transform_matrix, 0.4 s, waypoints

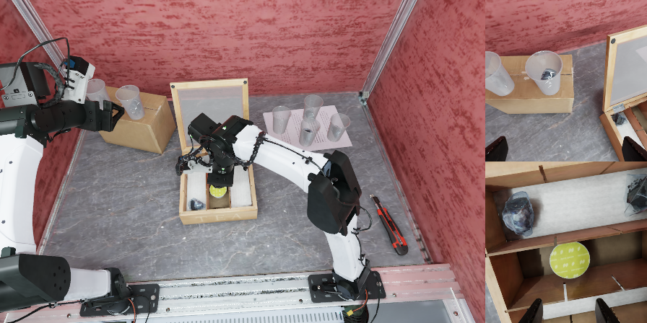R 289 32 125, 11 19 -98, 99 -11 9, 42. L 384 297 335, 75 -26 -60, -32 -95 2, 93. Camera -114 -22 821, 55 -2 -83, -5 -100 -1
right matrix: 0.087 0.990 0.112 0.289 0.976 -0.107 0.189 0.032 0.200 0.092 -0.976 0.125; gripper: 0.042
left matrix: 0.577 -0.319 0.752 0.384 -0.181 -0.948 -0.263 0.297 0.797 0.016 -0.604 0.335; gripper: 0.093

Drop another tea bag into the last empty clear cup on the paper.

right matrix: 0.021 0.996 0.084 0.261 0.995 -0.028 0.091 0.058 0.093 0.082 -0.992 0.117; gripper: 0.043
left matrix: 0.577 -0.319 0.752 0.384 -0.182 -0.948 -0.262 0.296 0.796 0.014 -0.605 0.335; gripper: 0.094
